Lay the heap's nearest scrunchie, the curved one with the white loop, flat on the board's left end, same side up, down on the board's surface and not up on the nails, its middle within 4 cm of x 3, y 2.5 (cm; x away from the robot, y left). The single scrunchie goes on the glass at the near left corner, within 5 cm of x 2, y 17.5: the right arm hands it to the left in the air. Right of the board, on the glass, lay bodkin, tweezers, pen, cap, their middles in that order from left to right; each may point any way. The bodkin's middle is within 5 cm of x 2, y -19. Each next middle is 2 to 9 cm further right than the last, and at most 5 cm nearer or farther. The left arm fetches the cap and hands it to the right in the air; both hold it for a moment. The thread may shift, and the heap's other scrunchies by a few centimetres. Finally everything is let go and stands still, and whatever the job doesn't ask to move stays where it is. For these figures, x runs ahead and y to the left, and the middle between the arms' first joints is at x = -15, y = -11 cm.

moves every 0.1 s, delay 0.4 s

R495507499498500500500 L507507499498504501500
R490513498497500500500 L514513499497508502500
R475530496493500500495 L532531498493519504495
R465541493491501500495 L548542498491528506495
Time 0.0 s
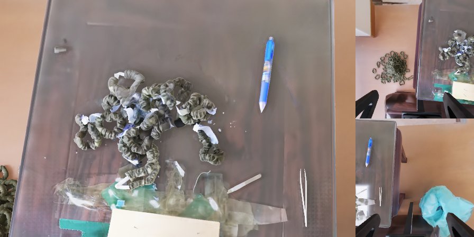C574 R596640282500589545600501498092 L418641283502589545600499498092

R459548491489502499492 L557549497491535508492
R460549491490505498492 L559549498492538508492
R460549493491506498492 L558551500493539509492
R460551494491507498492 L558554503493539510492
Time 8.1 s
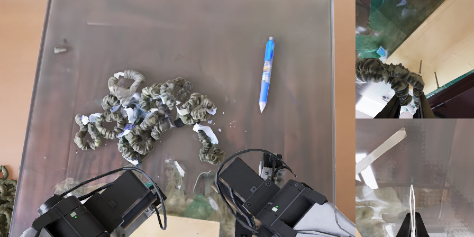C574 R532711259500600499600500491007 L468704254499600501562501422025

L499501495
L500500497
L501499498
L501498499
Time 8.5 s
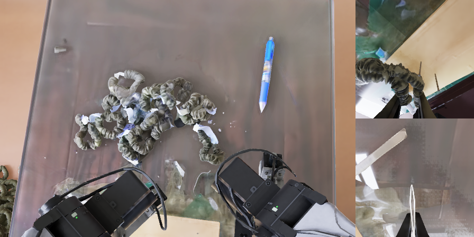C574 R532711259500600499600500490007 L468704254499600501562501421025

L501498499
hold
hold
hold
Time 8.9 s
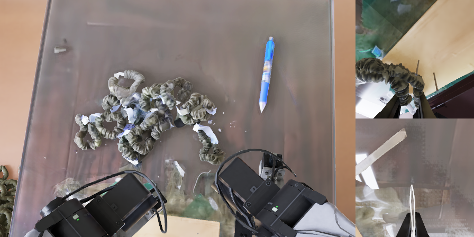C574 R532711259500600499600500490007 L468705253499600500561501421025

hold
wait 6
R501500500500500500521 L499500500499500500530
R501500499500500500521 L499500500499500500530
R500490501500500500513 L499500500500500500517
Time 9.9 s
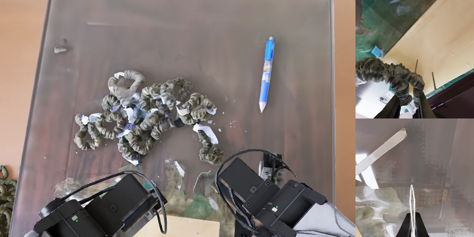C574 R532711259500600499600500490007 L468704253500600500561501421025

R499480502
R485468523503493500513 L499491501
R469457546508485502512 L499482502
R456460565512478503520 L500467512501493493500
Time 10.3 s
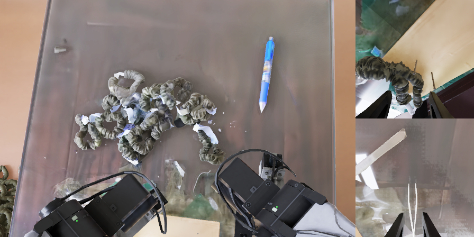C574 R533711259500600499600499490026 L468704253500600500561500421054

R457471569512474501514 L502455522502486486500
R466485560510474499517 L502455534503474472500
R472490554510476499510 L503462539503467462500
R484497539507483499506 L507468546503465453500
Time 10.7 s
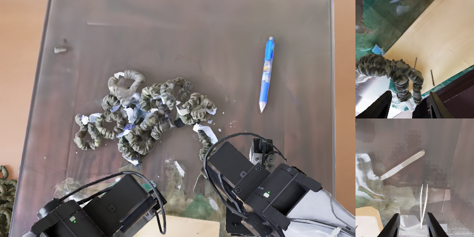C574 R524701269498600505600502499044 L468701253501600501562500421054

R491501529505489500500 L515471553505466447500
R496501519504494501500 L521468564508470441500
R496498516504496502500 L524460573512473437500
R495494516504498503500 L524451578516481437500
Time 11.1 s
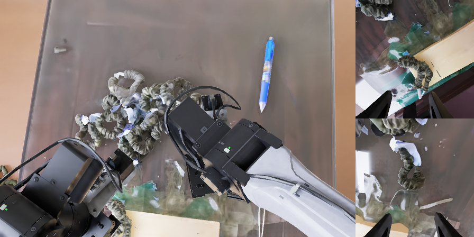C574 R513699284497599512598500521061 L465689264530595511581480445054

R495494515504498503500 L522444580520487440500
R495494515504499503500 L519443577521495447500
R495494515504499503500 L515443573523499452500
R495494514504499503500 L510445568524502459500
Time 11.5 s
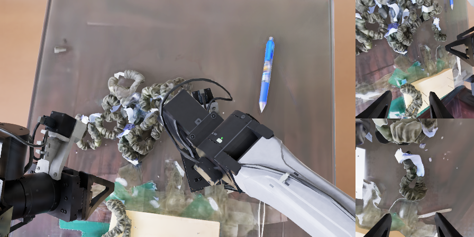C574 R513701285499599512597498525061 L467686280566567533575439474054

R496496510503499503500 L507446562525505465500
R496498506 L504451551524506472500
R497499503 L502453541523506479500
R497499502 L501454527522504486500
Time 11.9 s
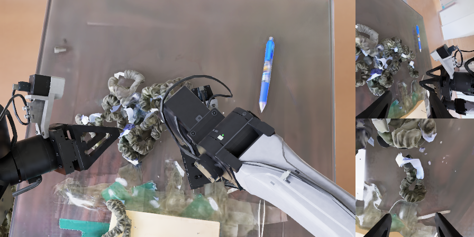C574 R513700287498599513597498525061 L471679299583533545548416473054

R498499501 L500461513518503492500
L499473507514502496500
L498483507510501498500
L497487508509500498500
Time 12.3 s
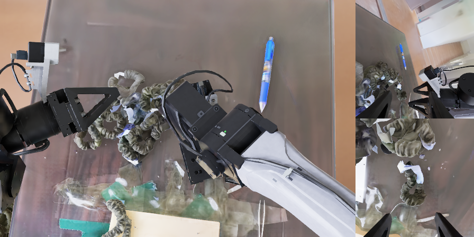C574 R512699289497599515596499526061 L473673311589509545528411463054

L497488509508499499500
L497491508507499499500
L498494505505499500500
L499498502503500500500
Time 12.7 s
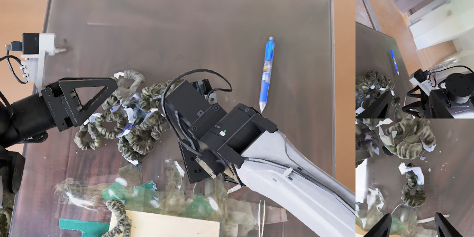C574 R512699289496599515596500526061 L473668311590503543524413457054

hold
hold
hold
hold
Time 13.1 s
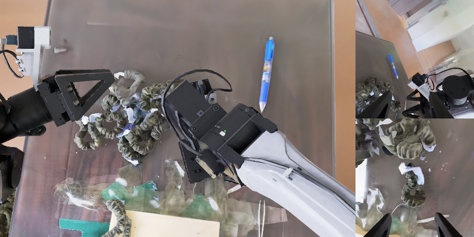C574 R512699289496599515596500526061 L472666313590501544524415453054

hold
R500509502
R499519506
R499526507
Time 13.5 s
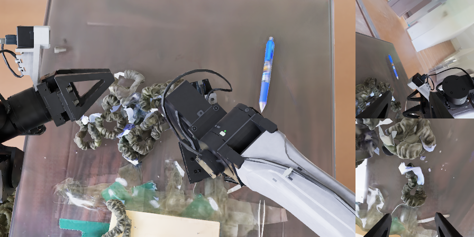C574 R512699289496599515597500526061 L472666313590501544524415452054

R499531505
R500526501
R501522498
R501515497
R502511496
R503509495498500499495
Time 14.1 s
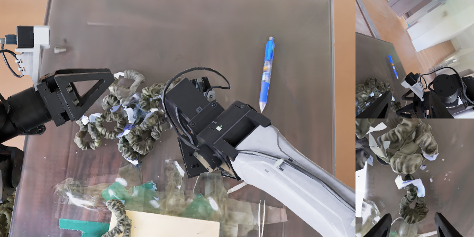C574 R511706292496599516597500525061 L472666313590501544524415452054

R504509494498500498495
R504509493498500498492
R504509493498499498492
R504508494498500499492
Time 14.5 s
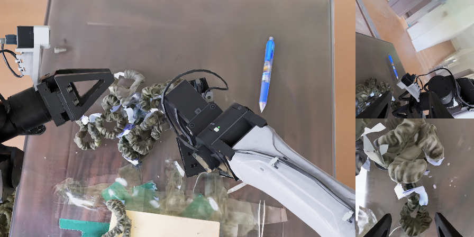C574 R510708293495598517597500525059 L472666313590501544524415452054

R502505496499500499492
R500502498500500500492
R499501499500500500492
R500501499500500500492
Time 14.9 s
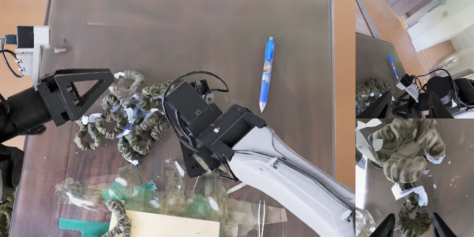C574 R511709292496599515597500525049 L472666313590501544524415452054

R500500499500500500492
R500500499500500500492
R500500499500500500492
R500499500500500500495
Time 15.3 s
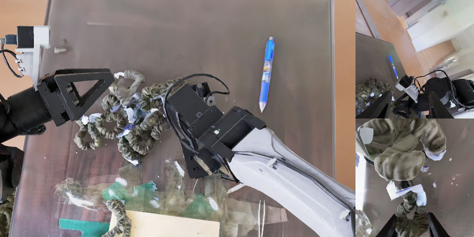C574 R512710292497599515597499525037 L472666313590501544524416452054

R501491499500500500495 L509500499499504500500
R501483498500500500506 L517499497499508500500
R499468500500502508500 L538498493500519500500
R498453502501505516500 L556498487499529500500
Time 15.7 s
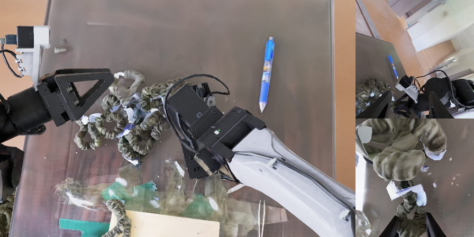C574 R512710292497599515597499525035 L472666313590501544524416452054

R495444504503508535500 L563499483498532500500
R495440506505512550500 L557500481497531500500
R490442510507510561500 L539502483496523501500
R477440519510506568500 L527504487495517501500
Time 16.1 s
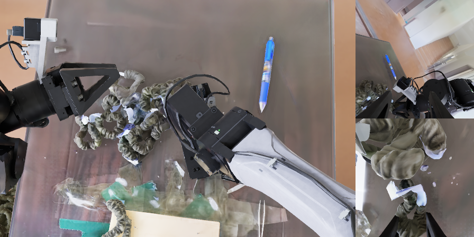C574 R511709291494599514597503525035 L480664314595500532517417447054

R468434524515496571500 L515505489494510501500
R466424525520489573500 L510506492494506501500
R468414525526481569500 L507506493494504501500
R471406521531475564500 L507505495495503501500
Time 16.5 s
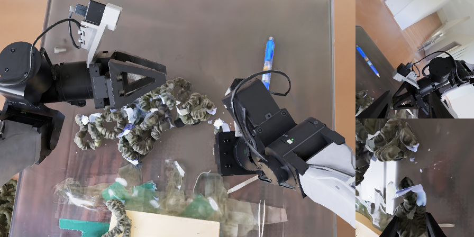C574 R517700291455587518589544509035 L494663311600500506503418443054

R475412516533471552500 L507505495495502500500
R483426506531470541500 L507504496495502500500
R489440499527474529500 L505504496496501500500
R493445498525479521500 L503501498
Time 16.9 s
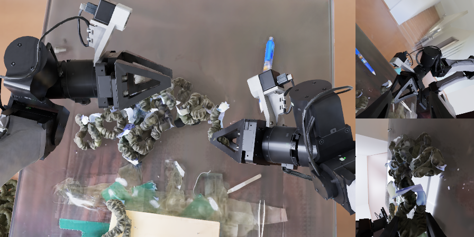C574 R512688298412542523547586519035 L495663310600500502501418443054

R496452498521485514500
R498463498516490509500
R500474498511494505500
R500480500508496504500
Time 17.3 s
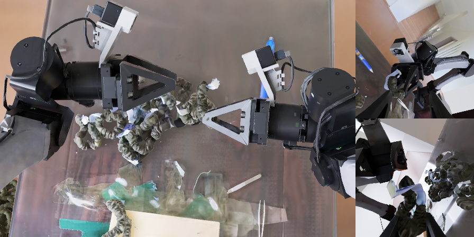C574 R507678301401509508512591540035 L497665309600500501501415447054

R500482502507497503500
R500482502507498503500
R500485502506498502500
R501491501504499502500
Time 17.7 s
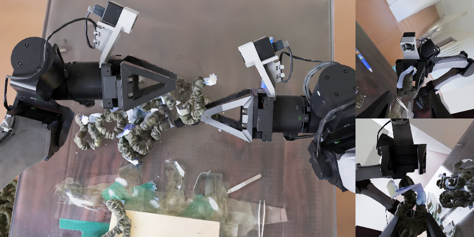C574 R507673300400503503504588547035 L497665309600500501501415448054

R501494501
R500497500
R500499501
hold
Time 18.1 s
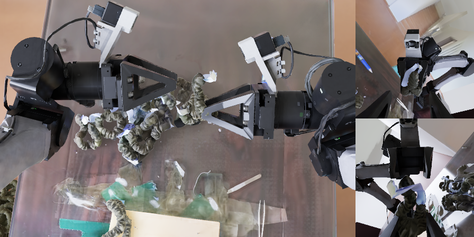C574 R507669301400501500501586551035 L497664309600500501500415447054

hold
hold
hold
hold
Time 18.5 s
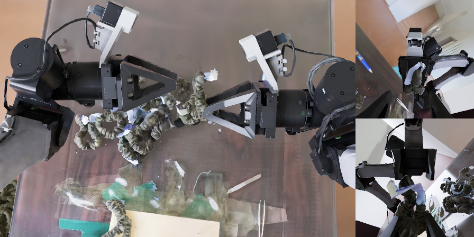C574 R507668301400500500500585553035 L497664309600500501500415447054

L507498500
L515497500
L524497500
L530497503
L525497506
L519498510
L509500512499497501500
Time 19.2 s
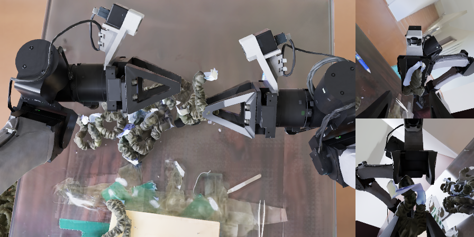C574 R507668301400500500500585553035 L501664307600500499499415447054

L504501512499497501500
L502501510499498501495
L501501509500498501495
L501501509500498501492
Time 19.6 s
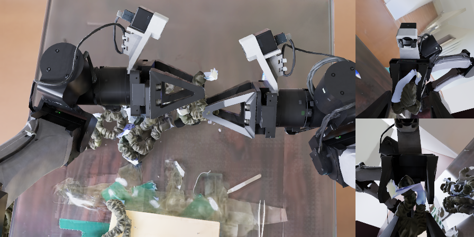C574 R507668301400500500500585553035 L507663306600499498499416446054

L502501509500498501492
L501501507500499501492
L501501504499499501492
L500501502499500500492
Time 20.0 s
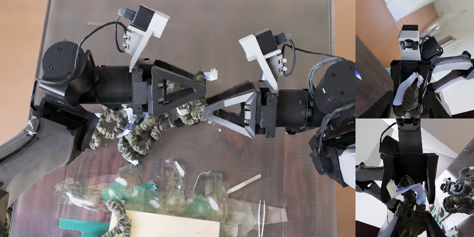C574 R507668301400500500500585553035 L508664308600500499499415447045

L500500501500500500492
L500499500500500500492
L499500500500500500492
L499500500499500500492
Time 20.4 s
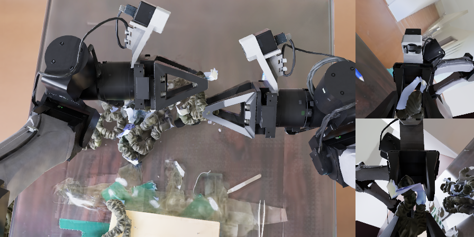C574 R507668301400500500500585552035 L508664309600501500501415447035

L499500500498500500492
L500499500498500500492
L499499500498500500492
L499498500498500500492
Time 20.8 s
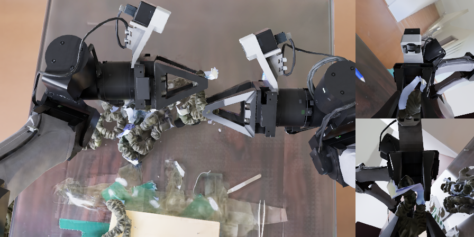C574 R507668301400500501500586551035 L508664309600501500501417445027

L499498500498500500492
L499497500498500500492
L499497500498500500495
L500497499499500500495
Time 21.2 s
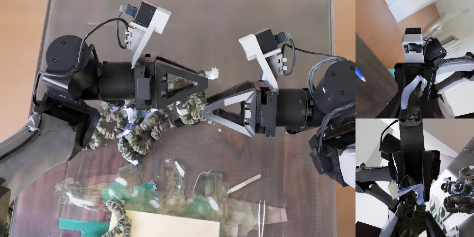C574 R507668301400500500500586551035 L508665309600501500501416445022

L500497499499500500506
L500497499
L499497500
L500497499
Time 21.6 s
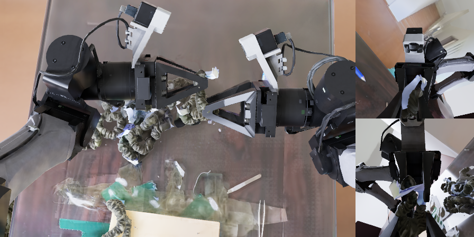C574 R507668301400500500500586552035 L508665309600501500501416446021

L500497499
L500497499
L500497499
L500496499
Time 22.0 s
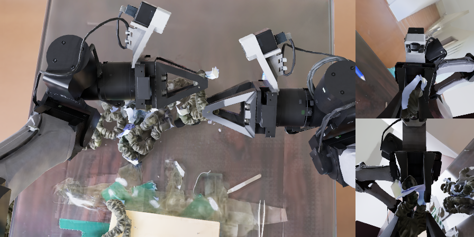C574 R507668301400500500500585553035 L508665309600501500501415448021

L500497499
L500497499
L500497499
L500497499
R500501499499500499523 L500497499
R500501499499500499523 L500497499
R500501499498500500514 L500497499
L500499500503500499500
R509499498
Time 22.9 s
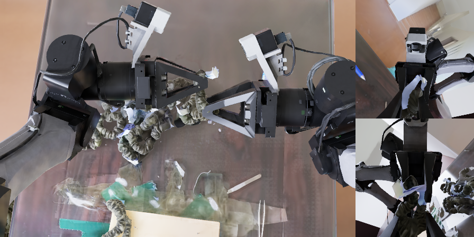C574 R507668301400500500500584554042 L508665309600501500501414449021

R517500498
R524506493488504498500 L490502500
R527510488479507496500 L481503499
R522510484464513492495 L460511488499492504500
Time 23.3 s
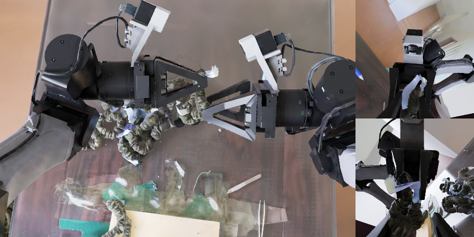C574 R507669301400501500500584554056 L508664309600501500501414449021

R514505485454517488495 L441520478495483509500
R509507486448522483492 L432528466492475518500
R508518485443526478494 L434535464491470525500
R507531480441528472492 L435549462486471534500
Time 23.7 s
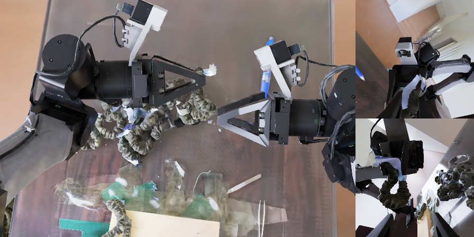C574 R515675297401508507509594531053 L501665307600502506505413451021

R506536477441529467494 L433565460480473541500
R509533478446530462492 L429575456473479548500
R512529477451532458494 L426583447467485552500
R517529474457533452492 L424582439462495554500
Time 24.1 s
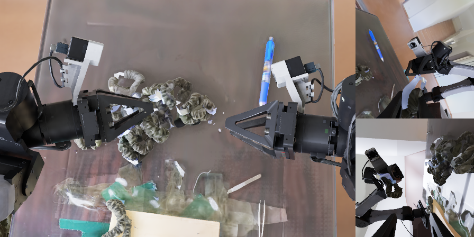C574 R517678293406531518528595486045 L484665297594518530530415457021

R520531471461533447494 L423571434460504554500
R524536473467531443492 L425561431457516549500
R529537473472530439495 L428560427451523545500
R532533474480525448500 L440555431455523534500
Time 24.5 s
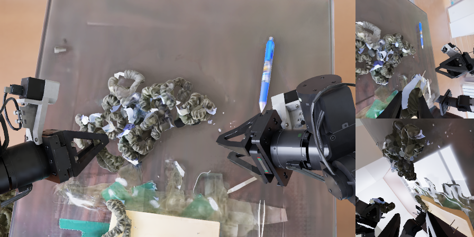C574 R515686288430570515550562439035 L463681287568562540571431485021

R533527475488519458500 L452544436462522524500
R532520479493514472500 L470531451474516513500
R525514487497510482500 L483525466482510506500
R517507493499507489500 L492520474487506502500
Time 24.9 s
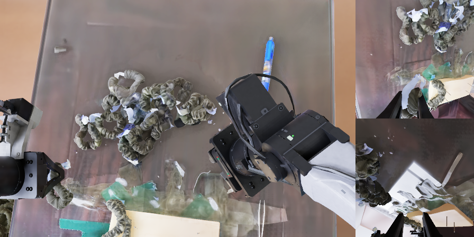C574 R514696283475597503554516418027 L443696275534594506594466494021

R513505493499505491500 L496518475488504501500
R511505492498504492500 L497518478489503500500
R510504492498503493500 L498517481490502500500
R510504492497503493500 L498516482491502500500
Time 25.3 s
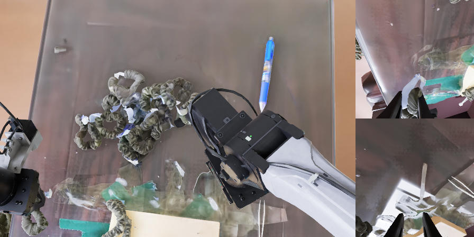C574 R519701279494600501549504413027 L436702268523597491596475488021

R510504492497503494500 L499513483491501499500
R509504492497503494500 L499512483491501499500
R507502494498502496500 L499511483491501499500
R505501495499501497500 L499511483491501499500
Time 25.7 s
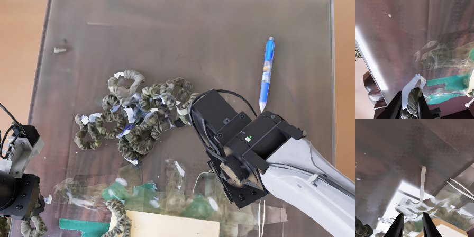C574 R520701279495600501547504412027 L435705267523597489596476487021

R503501497 L499511482490501499500
R501501499 L500509484491501499500
R500500500 L500504489494501499500
L500501491496500500500
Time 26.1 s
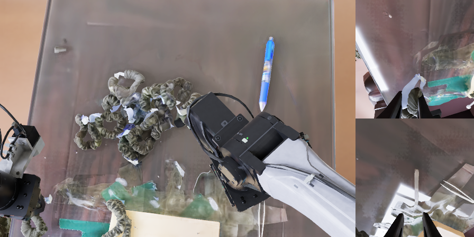C574 R522702278500600500545500411027 L435705267523597488596476487021

L500501491496500500500
L500501491496500500500
L500501492496500500500
L500500492496500500500
